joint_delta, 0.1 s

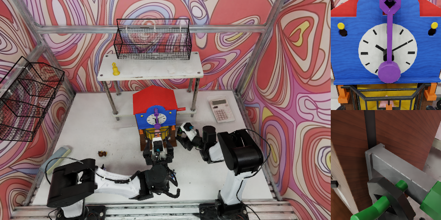R joints 9 106 27 51 -40 -19, 360 -141 62, 58 74 -34, 79 -61 2, 49. L joints -79 104 51 58 -83 3, 235 -28 224, 100 9 0, 9 -100 1, 66. Camera -123 -58 873, 63 -1 -78, -2 -100 -1

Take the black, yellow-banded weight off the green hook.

R502499498498500500499 L500500500500500500499
